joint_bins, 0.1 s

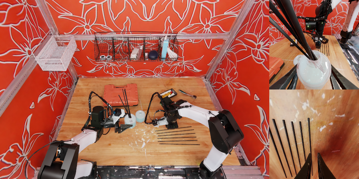R joints 30 101 65 -51 0 -66, 271 -146 34, 4 2 -100, 99 11 4, 16. L joints -11 75 24 26 66 23, 251 102 156, 21 -96 -17, -98 -22 0, 67. Camera -130 69 877, 65 0 -76, 0 -100 0

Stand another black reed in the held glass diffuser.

128 128 128 128 128 128 44 128 128 128 128 128 128 158
